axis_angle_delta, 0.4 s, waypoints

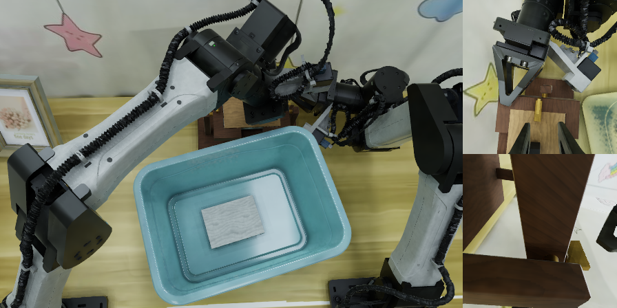R 409 -154 105, 25 97 2, -13 2 99, 20. L 349 -126 155, 16 -51 -85, -99 -7 -14, 29. Camera 59 -5 726, 32 -5 -95, -6 -100 3

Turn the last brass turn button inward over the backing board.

right position: 0.0 0.0 0.0; gripper: 1.0
left position: 1.0 2.7 1.3; rotation: -0.09 0.12 0.99 22.9; gripper: 3.0
